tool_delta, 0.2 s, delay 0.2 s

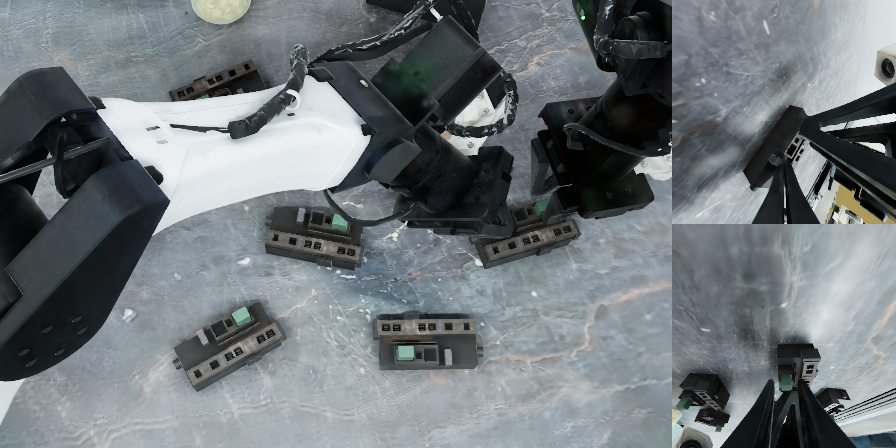R 203 653 288, -21 98 -6, 26 0 -96, 27. L 159 666 268, 67 73 -14, 68 -68 -28, 0. Camera 701, 1 93 37, 100 -1 0

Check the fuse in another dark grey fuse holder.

R500500500500500500494 L487476511507496496500
